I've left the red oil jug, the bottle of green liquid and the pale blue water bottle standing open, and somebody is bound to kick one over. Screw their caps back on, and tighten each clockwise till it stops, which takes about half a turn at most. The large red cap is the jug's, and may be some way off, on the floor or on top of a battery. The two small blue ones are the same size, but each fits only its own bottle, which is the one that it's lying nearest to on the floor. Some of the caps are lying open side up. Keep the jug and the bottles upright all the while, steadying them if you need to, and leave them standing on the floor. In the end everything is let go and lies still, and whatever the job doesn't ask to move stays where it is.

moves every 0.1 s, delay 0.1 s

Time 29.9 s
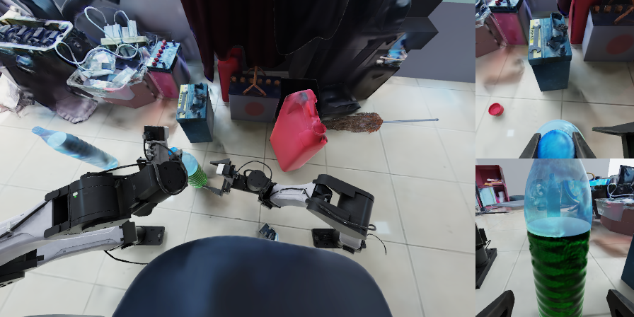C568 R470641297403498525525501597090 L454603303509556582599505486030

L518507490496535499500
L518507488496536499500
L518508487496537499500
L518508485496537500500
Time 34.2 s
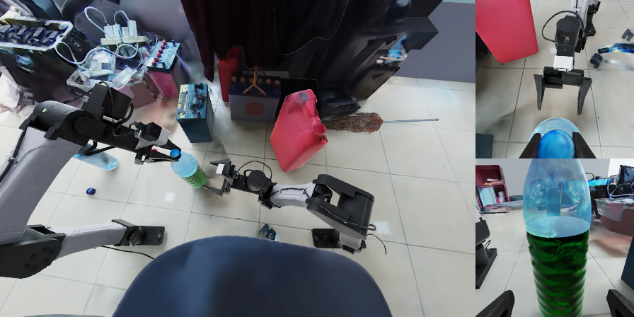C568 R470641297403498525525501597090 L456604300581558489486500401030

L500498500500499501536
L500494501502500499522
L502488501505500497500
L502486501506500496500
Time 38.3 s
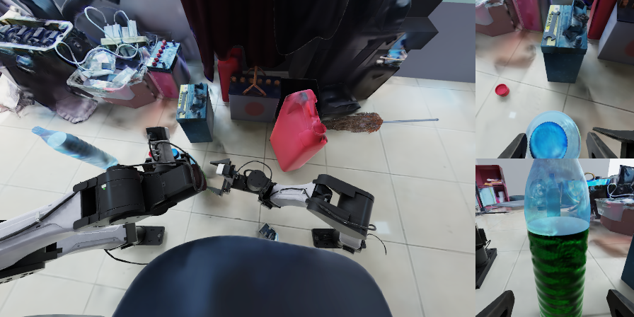C568 R470641297403498525525501597090 L454605301489560579599502512057

L499497502
hold
hold
hold
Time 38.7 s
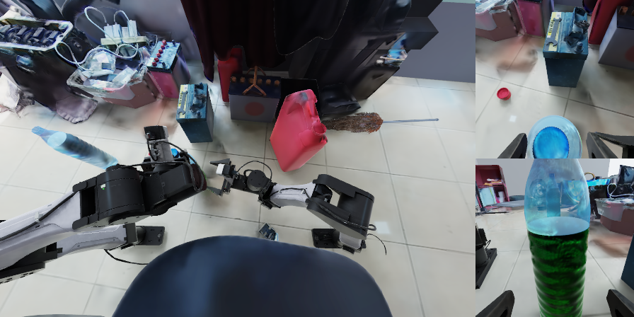C568 R470641297403498525525501597090 L454604302488558580599502513057

hold
L498501499
L496501497
L496501497500500500495
L496501497500500500495
L496501497500500500493
L496501497500500500493
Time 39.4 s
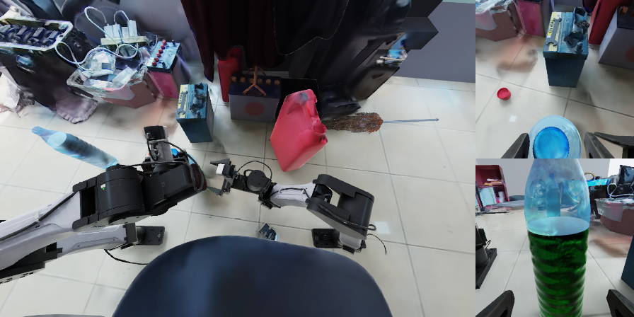C568 R470641297403498525525501597090 L454604302488558580599502513050

L496501498500500500493
L496501498500500500493
L496501498500500500493
L496501498500500500493
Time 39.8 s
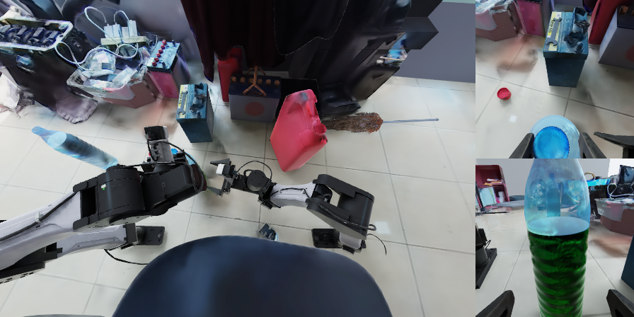C568 R470641297403498525525501597090 L453604302488558580599503513040

L497500498500500500493
L498499499500500500493
L499500500500500500493
L500500500500500500493
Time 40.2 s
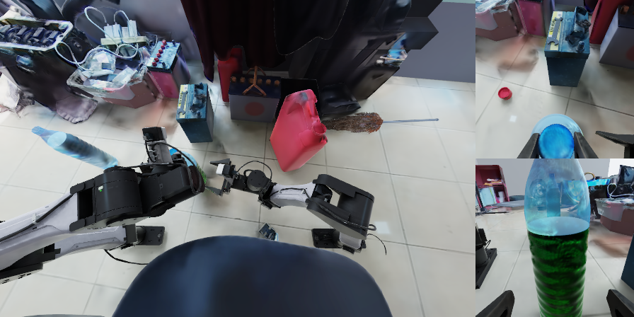C568 R470641297403498525525501597090 L453604301488558580599502513030

L500500500500500500493
L501500500500500500495
L501500500500500500495
L506500501500508500506
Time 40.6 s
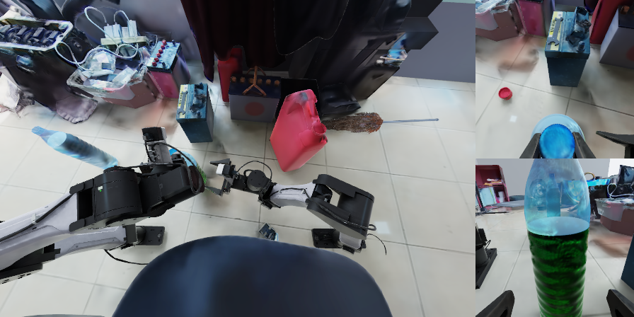C568 R470641297403498525525501597090 L453604301488558580599502513029

L510501501500515500500
L512501501499522500500
L516500500498526500500
L518501500497528500500
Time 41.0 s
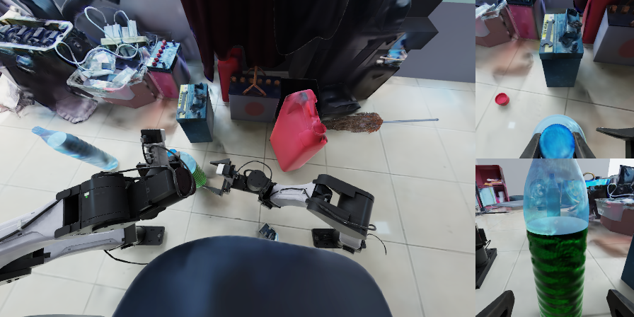C568 R470641297403498525525501597090 L452604300499557582600503499029

L519502500498529500500
L519502499498531499500
L518503497498532499500
L518503496497533500500
